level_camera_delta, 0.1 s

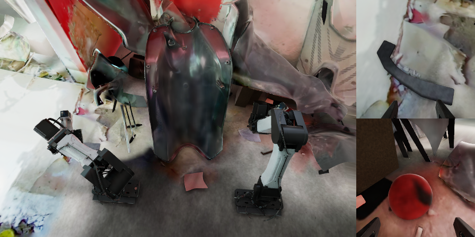R 535 939 566, 87 34 36, 39 -2 -92, 93. L -446 861 413, -23 81 54, 97 12 22, 48. Camera 990, 1 86 51, 100 -2 0

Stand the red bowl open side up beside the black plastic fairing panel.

R503508514500496502501 L511495499502505500501
